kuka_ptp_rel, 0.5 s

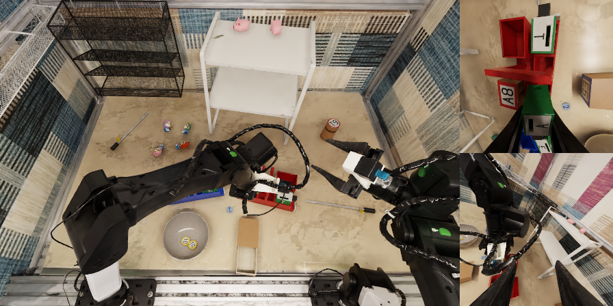R joints -10 43 37 -5 -63 -40, 249 -195 316, 59 80 -10, 72 -48 50, 59. L joints -54 112 89 -47 -2 51, 274 -54 105, 21 -26 -94, -94 21 -27, 34. Camera -2 0 744, 52 1 -86, 0 -100 -1

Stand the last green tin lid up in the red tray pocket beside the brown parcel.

R: PTP_REL {A1 0.00, A2 0.00, A3 -0.01, A4 0.20, A5 0.14, A6 0.00}
R: GRIP(59.5)
L: PTP_REL {A1 0.31, A2 -0.23, A3 -4.26, A4 5.53, A5 0.50, A6 -0.38}
L: GRIP(22.5)
